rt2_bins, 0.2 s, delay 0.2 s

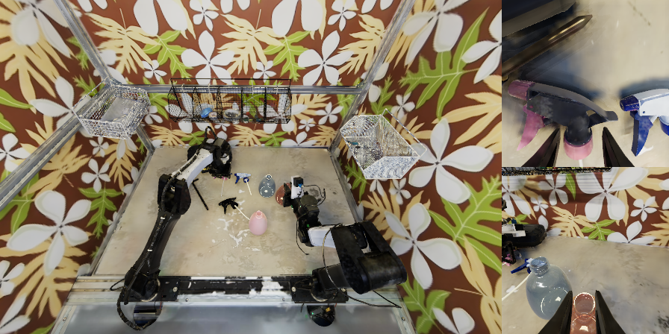R 376 -226 135, 96 20 -19, 20 -98 -1, 24. L 505 82 22, 11 -18 -98, -18 -97 16, 45. Camera -48 -54 797, 62 -1 -78, 0 -100 1

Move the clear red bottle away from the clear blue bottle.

0 128 112 128 128 127 127 209 128 128 128 127 128 128 132
